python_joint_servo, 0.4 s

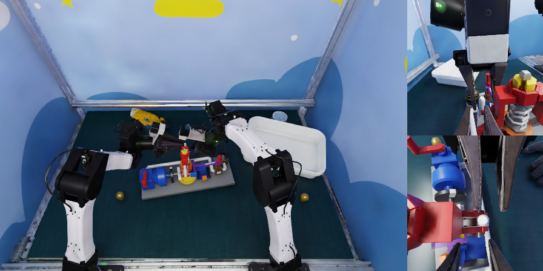R joints 24 122 110 -59 -35 -61, 405 -27 145, 1 63 -77, 100 -1 1, 32. L joints -14 125 70 62 77 -2, 418 29 176, -3 -100 1, -100 3 -9, 16. Camera -125 -58 883, 64 -1 -77, -1 -100 0
right.servo_j([0.411, 2.134, 1.915, -1.029, -0.617, -1.063])
right.gripper.move(0.032)
left.servo_j([-0.246, 2.185, 1.220, 1.076, 1.344, -0.030])
left.gripper.move(0.016)

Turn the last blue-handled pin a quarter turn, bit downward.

right.servo_j([0.405, 2.154, 1.989, -1.087, -0.617, -1.064])
right.gripper.move(0.031)
left.servo_j([-0.114, 2.029, 1.111, 0.991, 1.398, -0.023])
left.gripper.move(0.015)
